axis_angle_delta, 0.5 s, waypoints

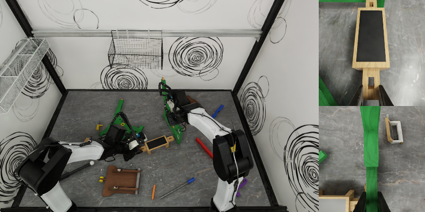R 428 -135 128, 47 20 -86, 39 -92 0, 14. L 296 37 42, 27 -65 -71, -92 -38 0, 24. Camera -125 -53 897, 64 -1 -77, -1 -100 1

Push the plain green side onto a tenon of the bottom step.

right position: -0.3 0.1 -0.8; rotation: -0.23 0.95 -0.23 0.8; gripper: 0.0
left position: 0.0 0.0 0.0; gripper: 1.9
